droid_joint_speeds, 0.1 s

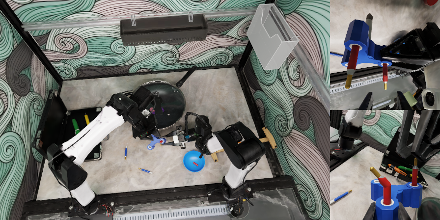R joints 24 101 25 69 -72 -31, 220 -33 149, -10 99 -5, 90 11 42, 24. L joints -44 102 101 -78 25 -56, 213 1 221, -17 -43 -89, 19 -90 39, 28. Camera -116 -31 968, 52 -2 -86, -9 -100 -3

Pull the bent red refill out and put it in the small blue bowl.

[-0.01, 0.01, -0.01, 0.01, -0.02, 0.00, 1.00, -0.03, 0.00, -0.08, 0.11, -0.01, -0.03, 0.69]
